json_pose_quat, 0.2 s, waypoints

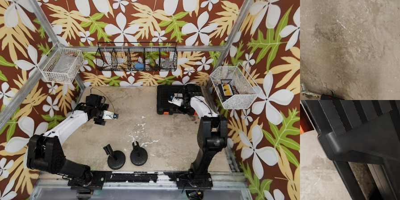R 426 -270 114, 33 15 -93, 86 -45 24, 49. L 366 246 130, 46 -8 -89, -87 15 -46, 89. Camera -101 -70 889, 62 2 -79, 1 -100 -2
{"right": {"position": [0.426, -0.270, 0.114], "rotation": [0.025, 0.831, 0.523, 0.186], "gripper": 0.049}, "left": {"position": [0.366, 0.246, 0.130], "rotation": [0.155, -0.625, 0.743, -0.182], "gripper": 0.089}}

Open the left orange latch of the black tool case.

{"right": {"position": [0.433, -0.281, 0.107], "rotation": [-0.014, 0.758, 0.623, 0.190]}, "left": {"rotation": [0.155, -0.626, 0.743, -0.182], "gripper": 0.090}}
